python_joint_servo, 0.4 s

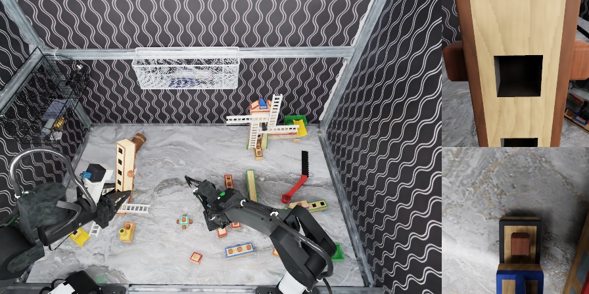R joints 46 94 58 -42 6 26, 240 -88 52, 21 8 -98, 32 -95 -1, 5. L joints -29 42 62 -46 1 1, 205 157 339, 73 -53 -43, -59 -81 1, 32. Camera -101 -108 914, 62 1 -79, 1 -100 -1
right.servo_j([0.795, 1.647, 1.016, -0.729, 0.104, 0.452])
right.gripper.move(0.005)
left.servo_j([-0.502, 0.729, 1.086, -0.796, 0.023, 0.010])
left.gripper.move(0.032)

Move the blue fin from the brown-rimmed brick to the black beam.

right.servo_j([0.794, 1.654, 1.010, -0.728, 0.103, 0.454])
right.gripper.move(0.000)
left.gripper.move(0.000)
